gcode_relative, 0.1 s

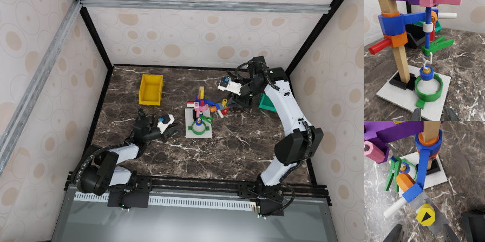R 342 -133 244, 12 52 -85, 97 -25 -1, 42. L 253 95 143, 44 -87 -23, -89 -45 0, 26. Camera -156 48 978, 46 3 -89, 5 -100 0

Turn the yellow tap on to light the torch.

T1 G91 G1 X0.2 Y1.3 Z-2.4 A-0.2 B0.1 C0.0 S42.3
T2 G91 G1 X0.0 Y0.0 Z0.0 A0.0 B0.0 C0.0 S26.5
